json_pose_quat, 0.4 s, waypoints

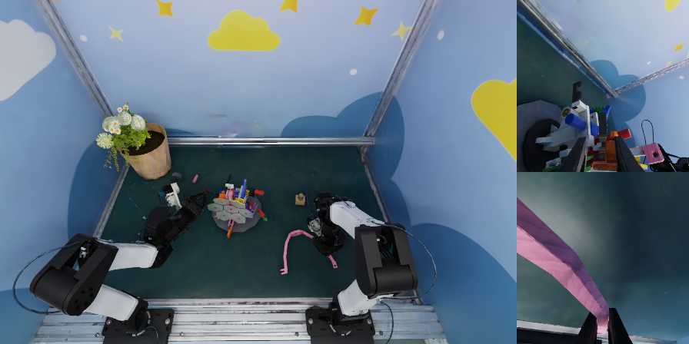R 205 -305 43, -17 -14 -98, 44 -90 5, 8. L 355 128 179, 84 -54 -6, -20 -41 89, 27. Camera -122 -54 889, 63 0 -77, 0 -100 0
{"right": {"position": [0.205, -0.305, 0.043], "rotation": [0.049, 0.968, 0.224, -0.100], "gripper": 0.008}, "left": {"position": [0.355, 0.128, 0.179], "rotation": [0.510, 0.701, 0.191, 0.460], "gripper": 0.027}}

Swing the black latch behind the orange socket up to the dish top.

{"right": {"position": [0.204, -0.305, 0.043], "rotation": [0.047, 0.968, 0.224, -0.104], "gripper": 0.000}, "left": {"position": [0.371, 0.122, 0.182], "rotation": [0.506, 0.698, 0.188, 0.470]}}
